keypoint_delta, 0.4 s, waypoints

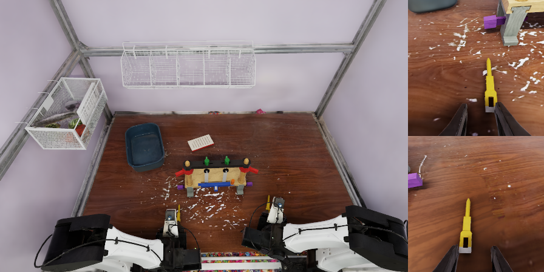R 259 855 304, 24 57 79, 96 -3 -27, 36. L -115 859 264, -4 58 82, 100 3 3, 35. Camera 886, 0 78 63, 100 0 0

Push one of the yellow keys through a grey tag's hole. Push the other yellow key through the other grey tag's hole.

R493516509490502500499506499 L509515506512499500503502502
